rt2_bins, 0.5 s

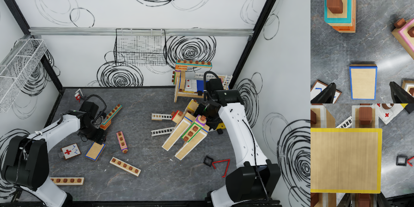R 301 -255 240, 26 15 -96, -51 -82 -27, 32. L 324 234 76, 18 -4 -98, -38 -92 -3, 83. Camera -131 -49 897, 64 -2 -77, -1 -100 1

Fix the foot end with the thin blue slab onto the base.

0 128 128 128 128 128 128 255 121 130 125 130 137 129 18
